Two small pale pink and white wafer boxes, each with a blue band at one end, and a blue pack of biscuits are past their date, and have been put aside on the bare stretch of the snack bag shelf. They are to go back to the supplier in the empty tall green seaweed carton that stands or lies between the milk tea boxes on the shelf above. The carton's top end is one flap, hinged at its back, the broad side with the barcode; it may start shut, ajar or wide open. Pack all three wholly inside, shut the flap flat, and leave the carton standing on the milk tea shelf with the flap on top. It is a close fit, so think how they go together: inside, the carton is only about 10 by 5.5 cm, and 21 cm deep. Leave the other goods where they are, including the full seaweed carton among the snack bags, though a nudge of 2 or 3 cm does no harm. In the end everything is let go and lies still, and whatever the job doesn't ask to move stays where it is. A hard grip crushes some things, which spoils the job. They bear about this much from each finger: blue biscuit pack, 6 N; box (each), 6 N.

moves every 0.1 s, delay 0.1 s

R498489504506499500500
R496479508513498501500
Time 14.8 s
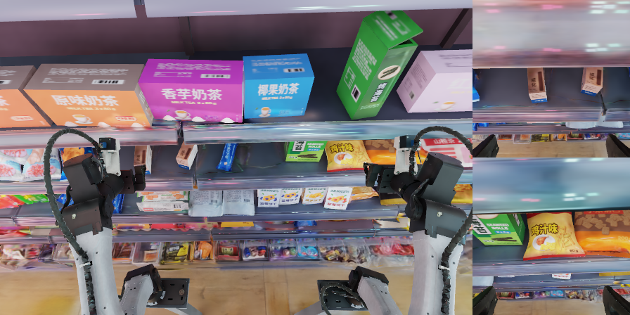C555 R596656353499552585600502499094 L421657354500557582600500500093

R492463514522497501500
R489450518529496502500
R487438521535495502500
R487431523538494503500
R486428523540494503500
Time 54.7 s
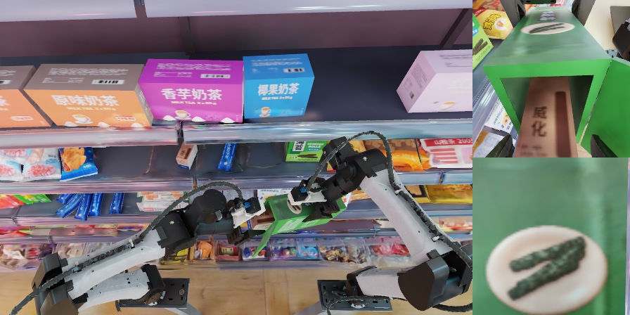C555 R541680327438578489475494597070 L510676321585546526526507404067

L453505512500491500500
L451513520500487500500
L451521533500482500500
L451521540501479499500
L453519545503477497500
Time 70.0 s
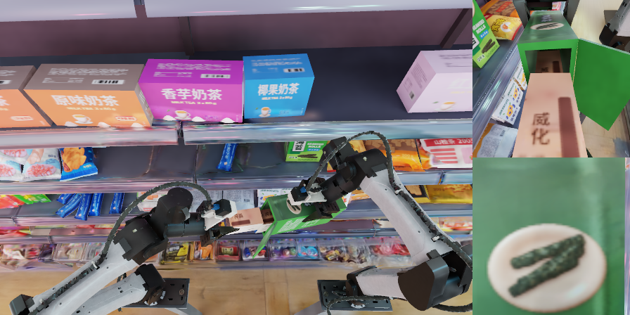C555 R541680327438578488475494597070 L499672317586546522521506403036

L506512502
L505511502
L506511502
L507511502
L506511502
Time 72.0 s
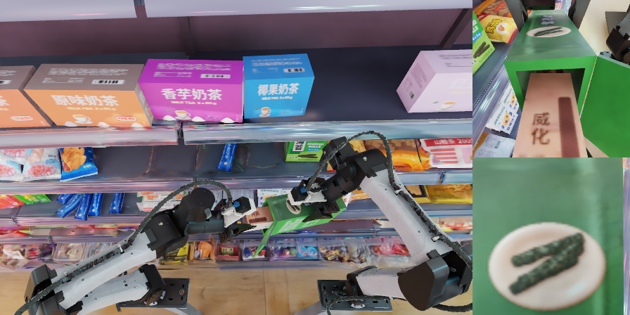C555 R541680327438578488475494597070 L510676320587545522522506403036

L505511502500499500500
L506511501
L505512501500499500500
L506512501
L506512502500499500500
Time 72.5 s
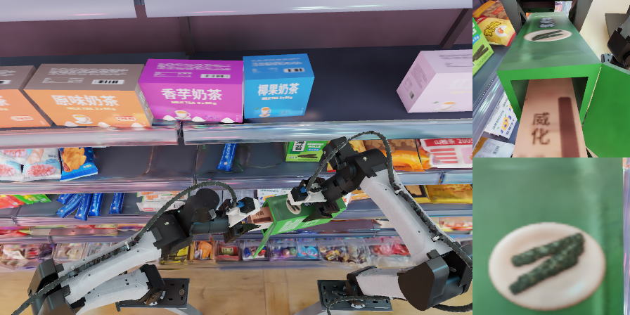C555 R541680327438578488475494597070 L513677321587543523522506403036

L505511502
L505512502500500500500
L505512501500500499500
L505512500
L503510499
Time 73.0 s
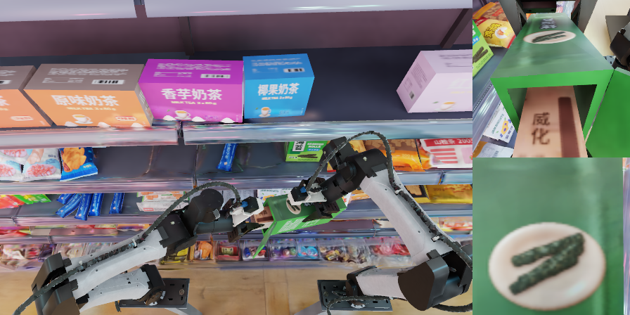C555 R541680327438578488475494597070 L516678322588542523522506403036

L501508499
L499508500
L499508499
L499509499
L499509499
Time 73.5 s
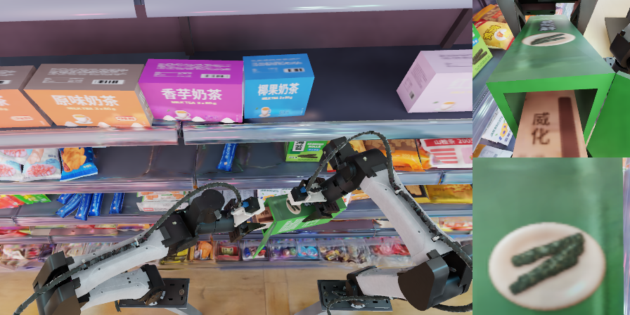C555 R541680327438578488475494597070 L516678322588541523522507403036

L499509499
L499506499
L499503500
hold
hold
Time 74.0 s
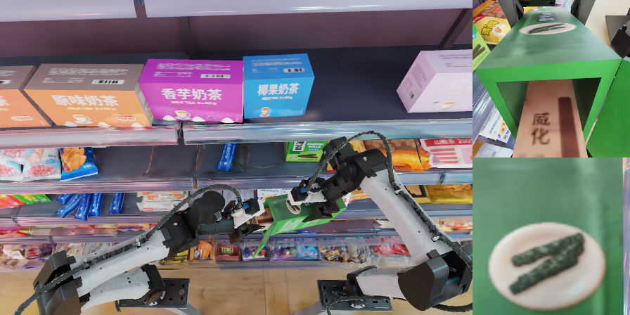C555 R541680327438578488475494597070 L516680321588542523522506403036

L500500500500500500532
L500500500500500500532
L500500500500500500517
hold
hold
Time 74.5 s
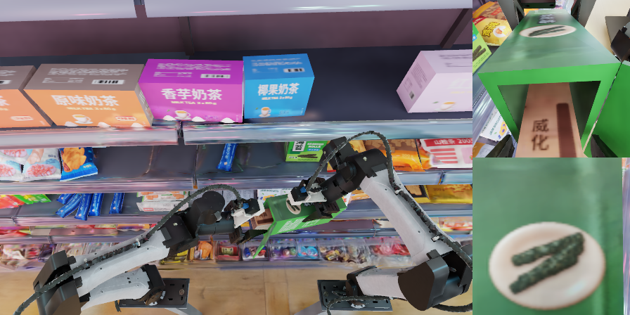C555 R541680327438578488475494597070 L516680321588542523522506403067

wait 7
L489499498
L478498496499499501500
L465499502499494501500
L457501509499490500500
L455512527498482500500
L456522540497476501500
L458527553497470500500
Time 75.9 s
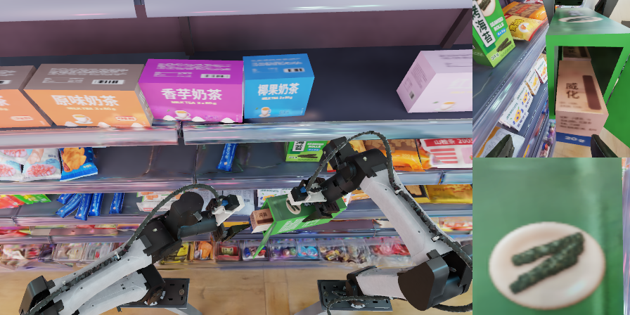C555 R541680327438578488475494597070 L500681329583541538539506408067

L459523560498466499500
L462517566501464497505
L465513569503462496505
L474511571504461495505
L481509572505460495500
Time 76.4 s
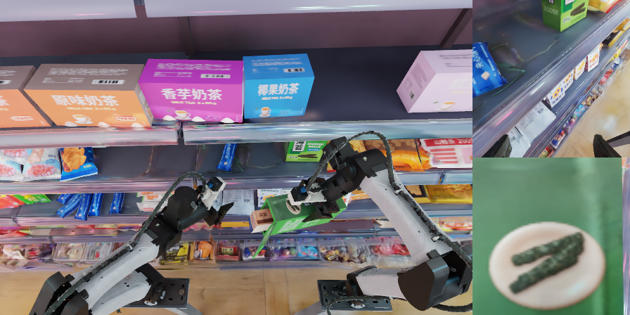C555 R541680327438578488475494597070 L487696352557547567575503434073

L491504570507461494500
L499494568509462493500
L504481556512469492500
L502477544511475492500
L497479527509483493500
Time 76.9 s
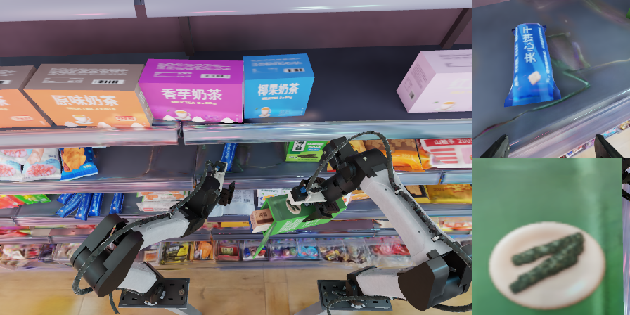C555 R541680327438578488475494597070 L487704373527546585595504468074

L496483516506489495500
L497487509505494497500
L500489507504496498500
L501490506503498498500
L501492506503498499500
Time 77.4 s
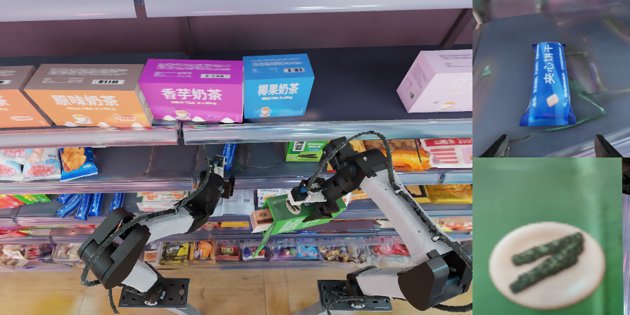C555 R541680327438578488475494597070 L485701376521542588597502476074

L502493505
L501495503
L501498501
hold
hold
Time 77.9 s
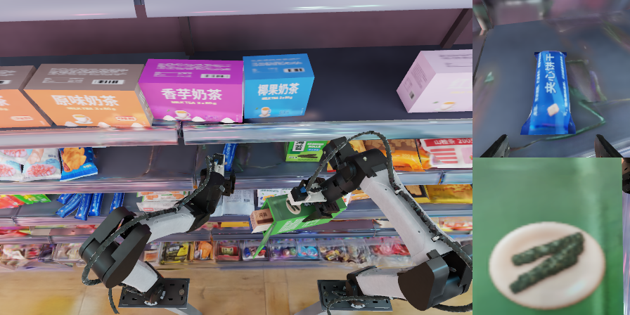C555 R541680327438578488475494597070 L485700377520540590597502478074

hold
L501501506
L502502513
L504505522499499500500
L505507527
L504510528
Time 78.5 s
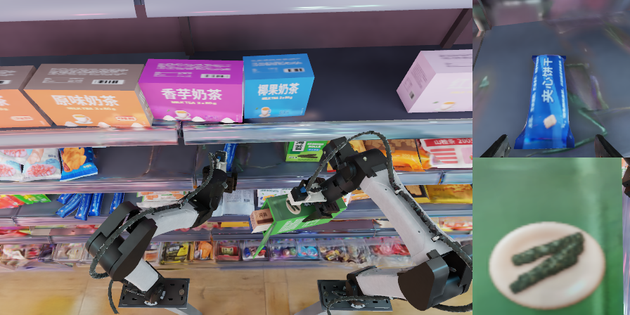C555 R541680327438578488475494597070 L488701383518541590598502479074

L505511527
L504509521
L504505516
L502501509
L501500505
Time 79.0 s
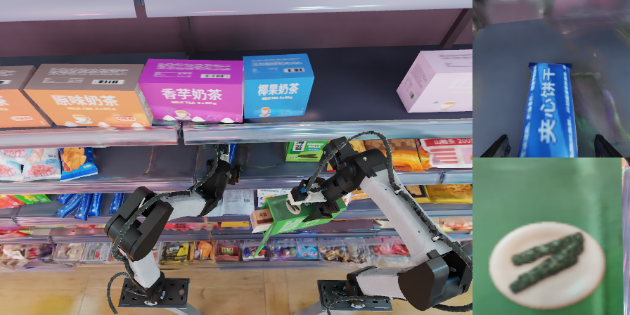C555 R541680327438578488475494597070 L489704391518541590598501480074

L499501502
L499502502
L498503501
L498503501
L498502501
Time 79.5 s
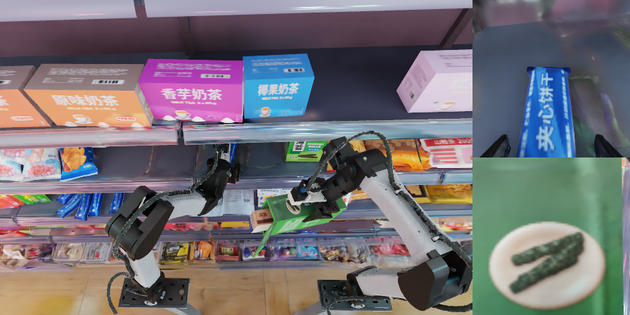C555 R541680327438578488475494597070 L489704391519540590598501479074

L499502500
L500502499
hold
hold
hold
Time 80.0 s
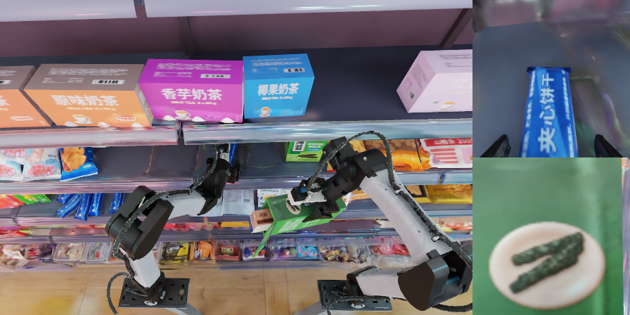C555 R541680327438578488475494597070 L489704391519541589598501478074

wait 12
L500501500500500500472
L500501500500500500472
L500501500500500500485
hold
hold
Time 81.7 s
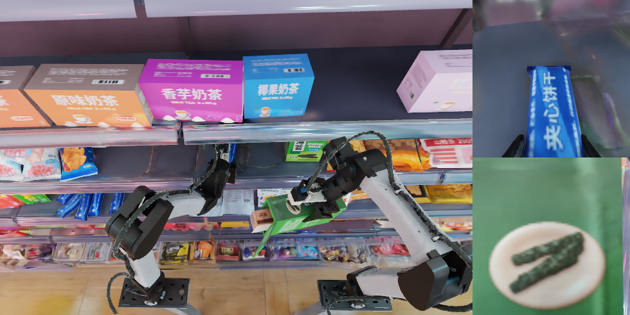C555 R541680327438578488475494597070 L489704391519541589598501478047

hold
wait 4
L500500500500500500507
L500500500500500500507
hold
hold
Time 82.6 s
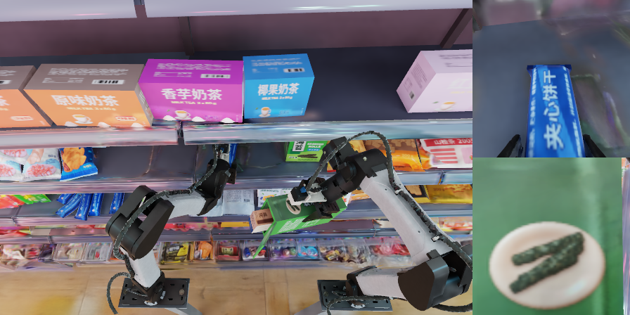C555 R541680327438578488475494597070 L489705391519541589598502478053

hold
hold
L500499500500500500491
L500499500500500500491
L500498500500500500494
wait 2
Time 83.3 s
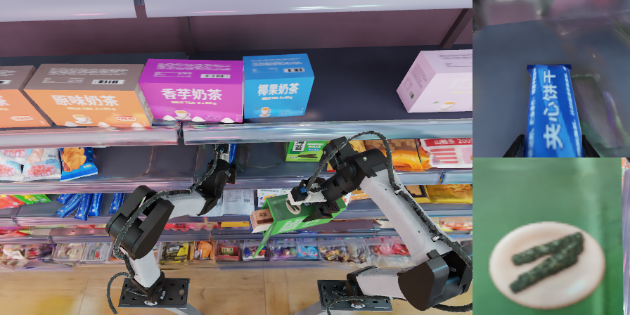C555 R541680327438578488475494597070 L489705391519541589598502478045

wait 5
L499491496
L498483492
L498478490
L499475490
L499482493
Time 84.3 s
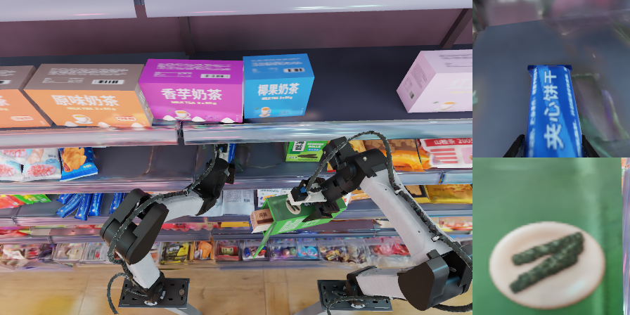C555 R541680327438578488475494597070 L488701389519542589598502478045

L501489496
L502493498
L502493499
L502491499503499498500
L502491500503499498500
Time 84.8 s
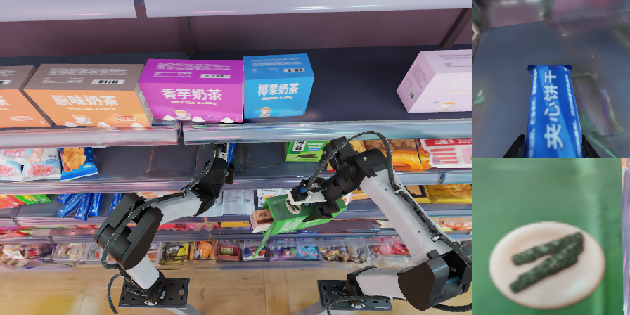C555 R541680327438578488475494597070 L487700388518544588598503478045

L502491500503500498500
L501491501503500498500
L501492501503500498500
L501495501
L501497501
